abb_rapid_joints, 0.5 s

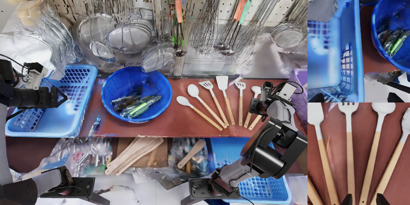R joints -38 91 65 -30 -9 -20, 336 -535 120, 53 -20 -82, -29 -96 4, 32. L joints 17 67 86 -79 26 12, 252 316 291, 54 -27 -79, -11 -96 26, 79. Camera -119 -38 825, 56 -1 -83, 1 -100 2
T_ROB_R: MoveAbsJ [-38.4,90.7,64.9,-30.3,-9.3,-19.7], vmax, fine, tool0;
T_ROB_R: g_MoveTo 31.9;
T_ROB_L: MoveAbsJ [17.2,66.8,85.9,-79.4,25.8,12.4], vmax, fine, tool0;
T_ROB_L: g_MoveTo 78.6;

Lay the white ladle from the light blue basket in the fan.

T_ROB_R: MoveAbsJ [-37.7,78.6,74.4,-59.3,-16.1,-31.4], vmax, fine, tool0;
T_ROB_R: g_MoveTo 31.6;
T_ROB_L: g_MoveTo 79.1;
